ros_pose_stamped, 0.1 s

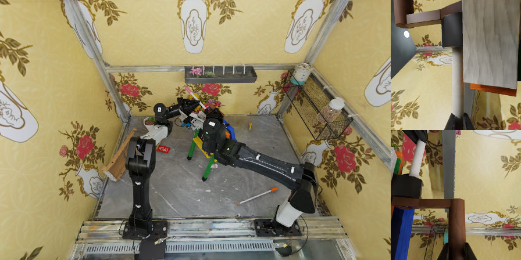R 368 -24 412, 98 -22 -1, 1 1 100, 15. L 491 54 360, 19 -95 24, 16 -21 -97, 10. Camera -140 64 889, 65 0 -76, -1 -100 -1
right_pose: {position: {x: 0.3684, y: -0.0244, z: 0.4122}, orientation: {x: 0.550, y: 0.448, z: 0.438, w: 0.552}}
right_gripper: {position: 0.0155}
left_pose: {position: {x: 0.4906, y: 0.0539, z: 0.3600}, orientation: {x: -0.028, y: 0.617, z: -0.777, w: 0.123}}
left_gripper: {position: 0.0099}

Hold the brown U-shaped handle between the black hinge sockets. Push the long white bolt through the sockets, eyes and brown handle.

right_pose: {position: {x: 0.3684, y: -0.0247, z: 0.4123}, orientation: {x: 0.551, y: 0.447, z: 0.438, w: 0.552}}
right_gripper: {position: 0.0000}
left_pose: {position: {x: 0.5029, y: 0.0611, z: 0.3606}, orientation: {x: -0.060, y: 0.642, z: -0.754, w: 0.123}}
left_gripper: {position: 0.0000}
